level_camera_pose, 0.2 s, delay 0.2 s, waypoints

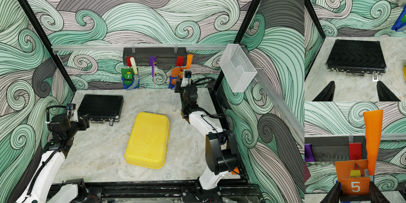R 173 568 656, -2 -8 100, 100 1 2, 42. L -383 677 462, -2 42 91, 100 1 1, 63. Camera 908, 0 77 64, 100 0 0
R543642414498492600600501502042 L404669366498542591600501501063

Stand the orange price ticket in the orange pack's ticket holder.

R543642414497492600600501503063 L404669366498542591600501502063
